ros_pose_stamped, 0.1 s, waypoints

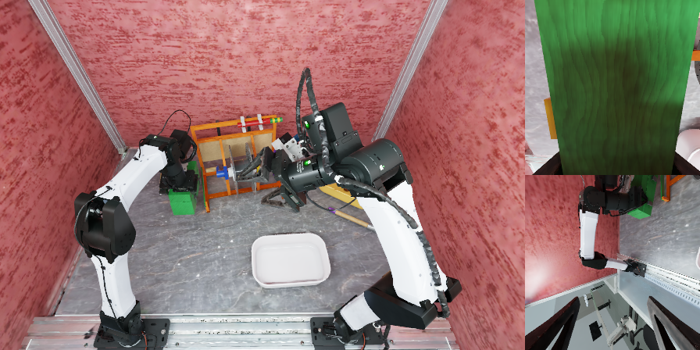R 181 -49 456, 9 85 -53, -3 -53 -85, 87. L 394 203 147, 9 2 -100, 6 -100 -2, 70. Camera -131 -60 883, 63 -1 -77, -1 -100 0
right_pose: {position: {x: 0.1812, y: -0.0492, z: 0.4564}, orientation: {x: -0.873, y: 0.035, z: -0.034, w: 0.486}}
right_gripper: {position: 0.0866}
left_pose: {position: {x: 0.3935, y: 0.2032, z: 0.1466}, orientation: {x: -0.998, y: -0.028, z: -0.047, w: 0.009}}
left_gripper: {position: 0.0701}

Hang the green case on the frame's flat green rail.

right_pose: {position: {x: 0.1811, y: -0.0491, z: 0.4565}, orientation: {x: -0.873, y: 0.035, z: -0.035, w: 0.485}}
right_gripper: {position: 0.0875}
left_pose: {position: {x: 0.4240, y: 0.2029, z: 0.1509}, orientation: {x: -0.987, y: -0.108, z: -0.114, w: 0.019}}
left_gripper: {position: 0.0571}
